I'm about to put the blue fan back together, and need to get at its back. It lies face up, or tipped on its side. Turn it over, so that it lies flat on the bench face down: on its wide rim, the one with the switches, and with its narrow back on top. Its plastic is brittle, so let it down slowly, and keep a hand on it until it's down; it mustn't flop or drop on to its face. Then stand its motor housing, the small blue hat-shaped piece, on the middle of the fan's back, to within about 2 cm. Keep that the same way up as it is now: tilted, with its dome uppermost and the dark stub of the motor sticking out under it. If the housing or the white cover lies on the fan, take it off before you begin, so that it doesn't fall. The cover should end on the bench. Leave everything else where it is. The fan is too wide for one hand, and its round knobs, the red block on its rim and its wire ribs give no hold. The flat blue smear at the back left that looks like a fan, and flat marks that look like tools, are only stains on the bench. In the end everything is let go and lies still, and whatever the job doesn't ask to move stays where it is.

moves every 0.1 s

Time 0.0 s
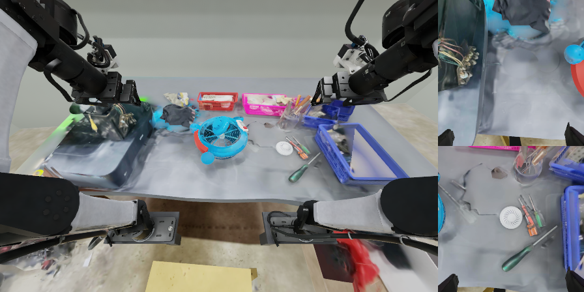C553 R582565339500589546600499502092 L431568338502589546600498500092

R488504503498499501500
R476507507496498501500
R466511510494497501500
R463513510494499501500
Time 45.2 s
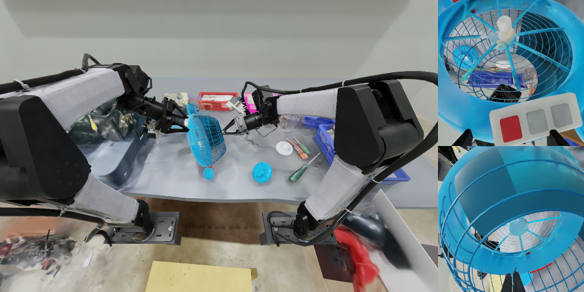C553 R503604345409540490528579555000 L473592343575564514482500598060

R481490499 L482510495500501506500
R483492499 L485509496500502505500
R484492499 L487509496500502504500
R484492499 L487509497500502504500
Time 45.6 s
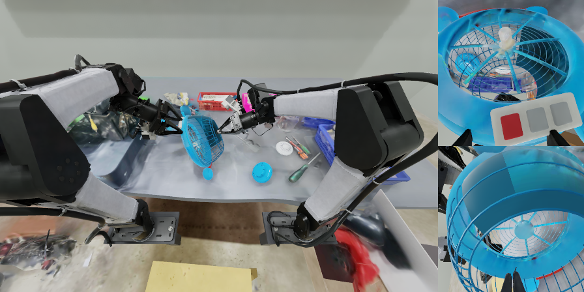C553 R500603344409540489529579554000 L469593342573567514481500598060

R485492499 L489508497500502504500
R487493499 L492507497500502503500
R487493499501500499500 L492507498500502503500
R486493499 L492507497500502503500
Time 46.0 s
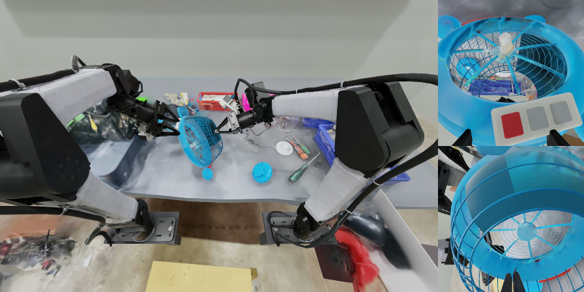C553 R497602344409541490530579553000 L466594341572568514481500598060

R485493499 L492507498500502503500
R488494499 L494506498500502502500
R491495500 L497505499
R492496500 L499504499
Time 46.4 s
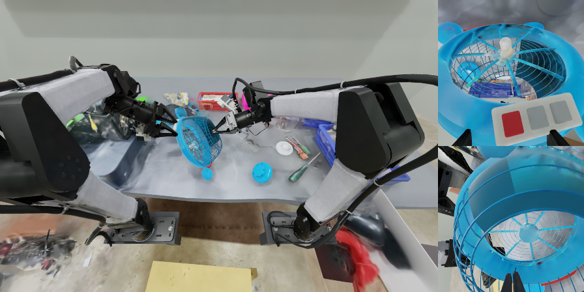C553 R495601344409541490530579553000 L464595341571570514481500598060

R493496500 L499503499
R493496500 L499503499
R493496500 L499503499
R494496500 L500503499
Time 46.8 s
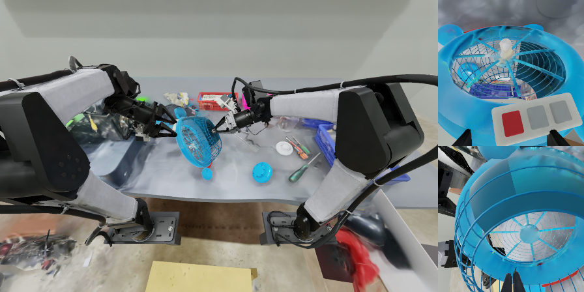C553 R495601344410542490531579553000 L463595341570570514481500598060

R495497500 L501503499
R497498500 L502502500
R498499500 L502502499
L502501500
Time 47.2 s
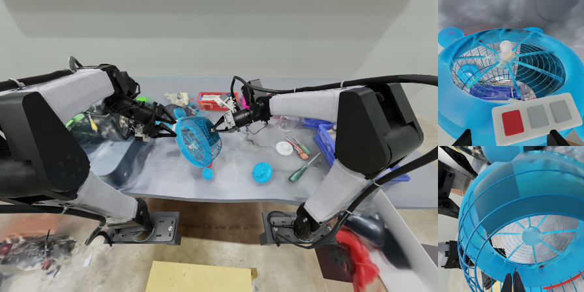C553 R494600344410542490530578554000 L463596341569571514481500598060

L503501500
L503501500
R504504500499500499500 L503501499
R510507500498501499500 L503501499
R522515502496502498500 L503501500
R534524502495504496500 L503501499
R534524503496504497500 L503500499
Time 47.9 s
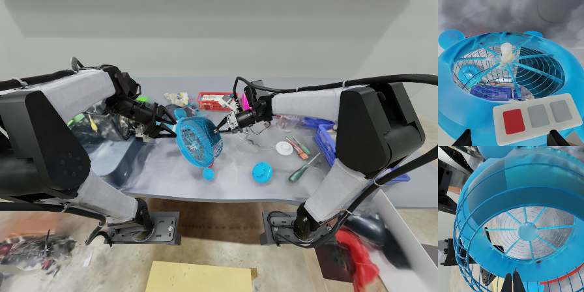C553 R498602345410543491533579552000 L463597341569571512481501598060

R535533501494503495500 L502498500
R534540498492502493500 L502497500
R533544499492502492500 L502497500
R526551500493501491500 L502497500
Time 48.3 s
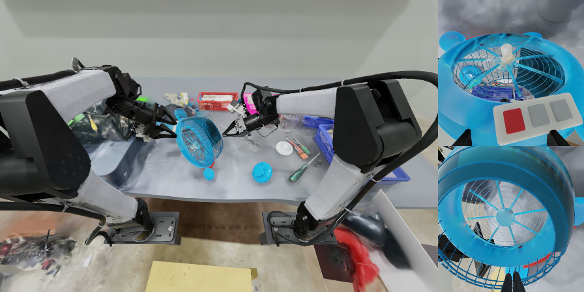C553 R506609345413548490538579547000 L463597341569571512483500598060

R520555499493499491500 L501497500
R516554497493498491500 L501497500
R507553498494497493500 L501497500
R499547500497497496500 L501497500
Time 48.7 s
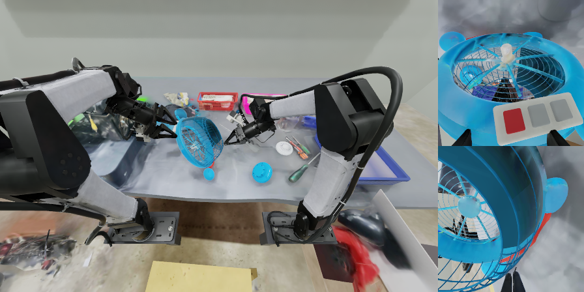C553 R508621345416553485542579545000 L463597341569571512483500599060

R494543500497497498500 L501497500
R497530498497498499500 L501497500
R496524498497499499500 L500498501
R495521501499499500500
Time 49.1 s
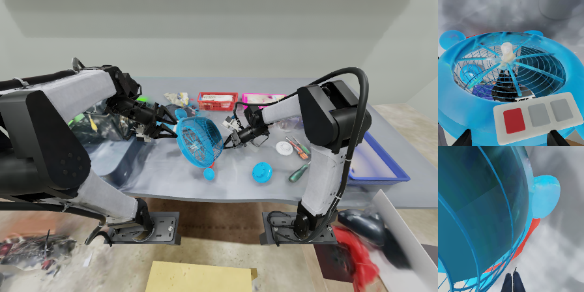C553 R505630346417553483541579546000 L464597341570570512483500599060

R494523499
R496522498496500500500
R498519499495500500500
R501516499495501499500
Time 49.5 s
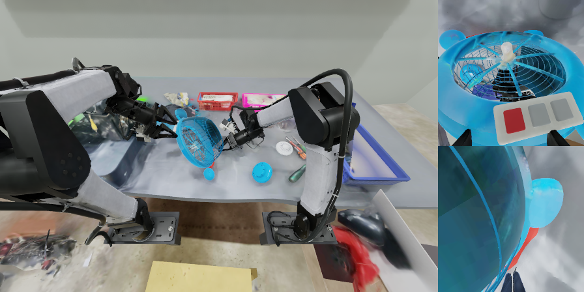C553 R501635346417553481539578548000 L464597341570570512483500599060

R500514499496501500500
R500513500497501500500
R500515499496501500500
R499517498495501500500
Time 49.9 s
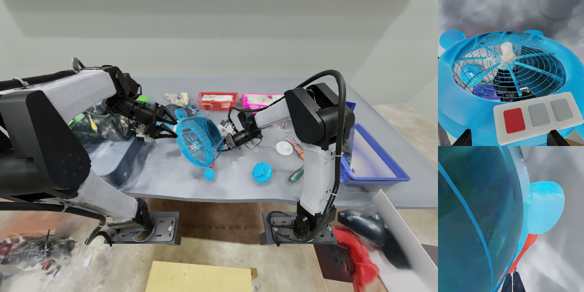C553 R499636346417553481539578549000 L464597341570570512483500599060

R501514499495501500500
R503511498495501500500
R504509499496501500500
R504508499496501500500
R504508499496501500500
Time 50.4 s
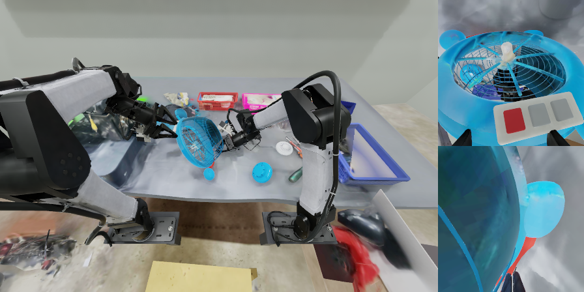C553 R498638346417553480539578549000 L464597341570570512483500599060

R505508499496501500500
R505507499497501500500
R504504500
R503502499
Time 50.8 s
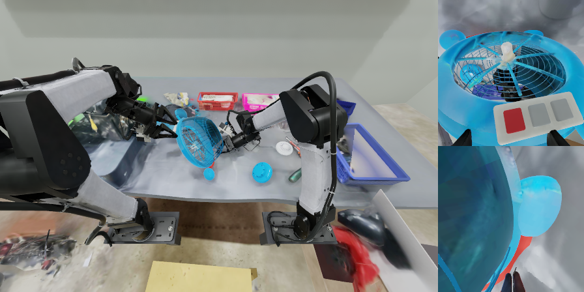C553 R498639345417552479538580547000 L464597341570570512483500599060

R502502499
R502502499
R502502499
R502502499
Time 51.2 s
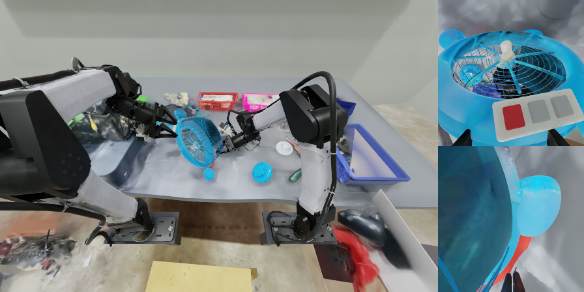C553 R499639346417552479538580547000 L464596341570570512483500599060

R502502499
R501502499
R501502498
R501501498
R501501498
R501501498
R501501498
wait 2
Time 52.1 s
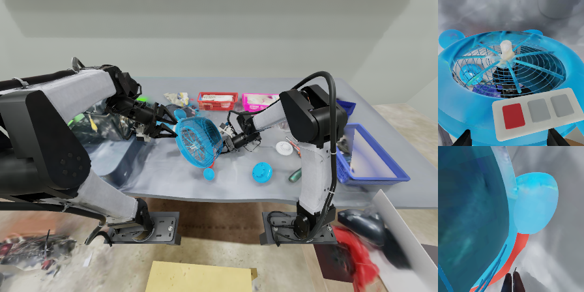C553 R499640345417552479539580546000 L464596341570570512483500599060

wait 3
R499499500 L499503499500500501500
R497498499500499501500 L498507498499500502500
R496497498 L496514496497501503500
R494495497500498502500 L494521495496501505500
R496494496499499503500 L491529494496501506500
R499493497498500503500 L488537493495501507500
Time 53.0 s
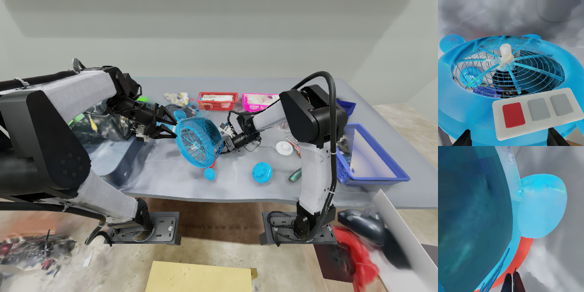C553 R499639345417551479538581546000 L463597341569571512484499599060

R504493498497502503500 L489544492495501508500
R508493499497503502500 L490546492495501508500
R508490500497504503500 L495547492494501508500
R507487501497504503500 L498546492494501507500
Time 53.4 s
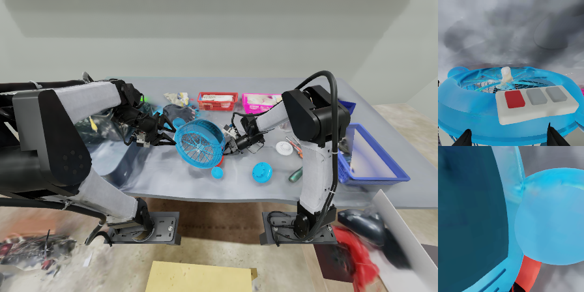C553 R503641344416550480540583540000 L460609341563577513483498599060

R508487502498504502500 L503543492495501506500
R507486501498504502500 L508542491494501504500
R506486500498503503500 L512539490493501503500
R504486499497503503500 L515537490492501501500
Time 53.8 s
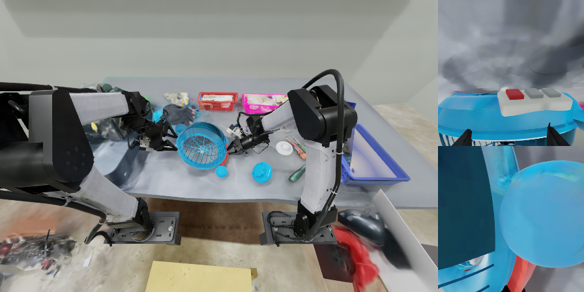C553 R508641346415551484543583535000 L459618342557581514483495598060

R502486498498502503500 L517533490493501500500
R501486497498501503500 L517530489493501500500
R503487500499502502500 L511528489493500501500
R503487501 L512531487492500502500
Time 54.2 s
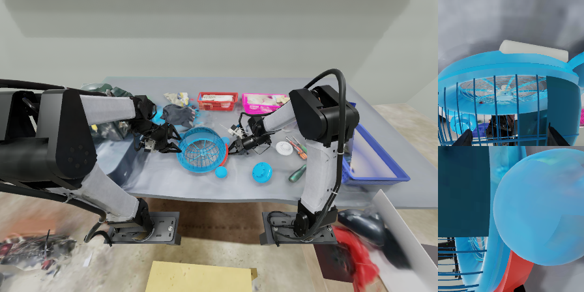C553 R509640345414549484542585532000 L462623343556582514484494598060

R503487501499502501500 L514534487492501502500
R503488502 L515536487491501502500
R503487502500502501500 L516536485490501502500
R500500500500500500500 L500500500500500500500
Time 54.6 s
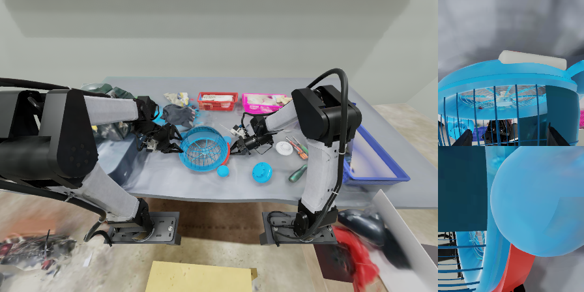C553 R511640345414549485543585529000 L462625344555582515483494598060

R500500500 L500500500500500500500
L502499502
hold
hold
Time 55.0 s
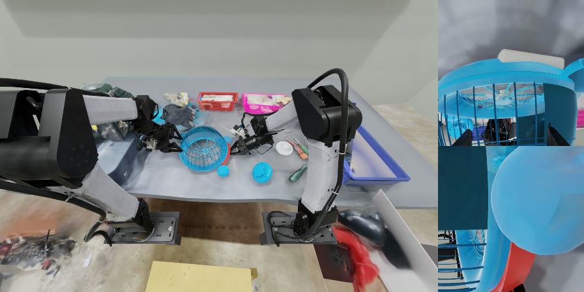C553 R511640345414549485543585529000 L462624345555582515483493598060

hold
R508491502500502498500 L497496499502502502500
R516482504501504496500 L493492498503503505500
R525472508503506492500 L491486499507507509500
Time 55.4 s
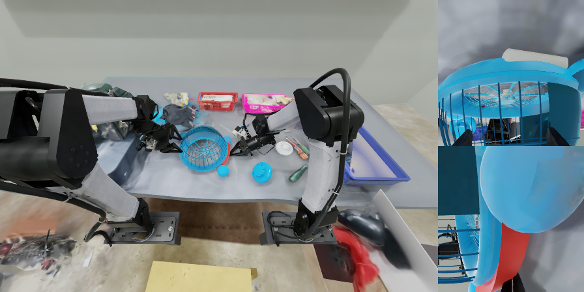C553 R514639344415550484546586523000 L462623344554583514485493599060

R529462512508506489500 L490481502512511514500
R520469512510504492500 L491486503511510512500
R517473512511503490540 L492487502511512513500
R517476507508503488540 L493487500511515514500
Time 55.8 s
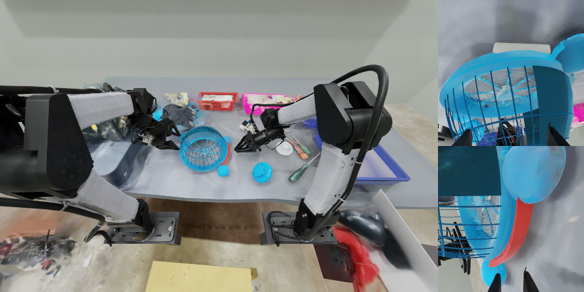C553 R521632344419558488554581522028 L460618344548586517496483598060

R519472506509505486540 L493482501514518515500
R519470508510506485540 L493478503516519515500
R518471504509507484540 L491477502516520515500
R518475500507508484524 L491477501516521515500
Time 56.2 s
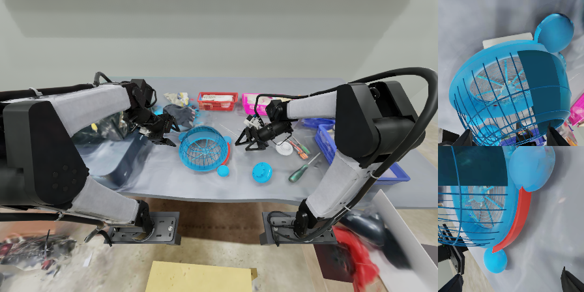C553 R526624344427568495565571525087 L459611344542588520517470594060

R518477497508510482508 L489474501517521515500
R519479492508511481500 L487471501517522515500
R521481486508512479500 L483469502516520514500
R520483482509511477500 L479467503516519514500
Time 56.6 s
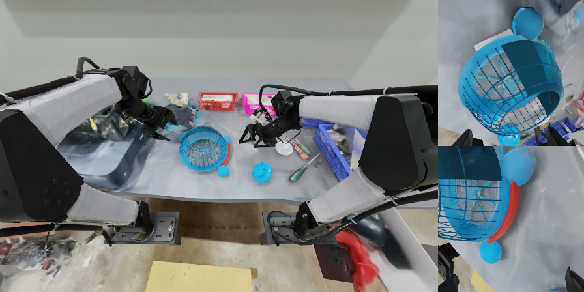C553 R531616340440580508578557525091 L457602343538589525539460583060

R522487480510511475500 L475467502515515514500
R524490479511512475500 L470467503514512514500
R526497475510512474500 L467466502513508515500
R528503472509513474500 L465466502511505515500
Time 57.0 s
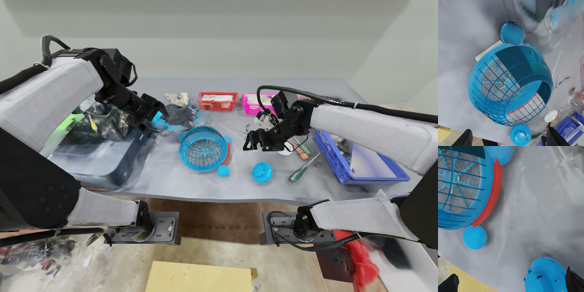C553 R535613332458589517589538525091 L451592343533589531551455574060

R523503482507511480500 L472476501508503513500
R522507484506511482500 L474478502507501512500
R520511484504510483500 L475481500505500512500
R519512481503509484500 L474480500505498512500
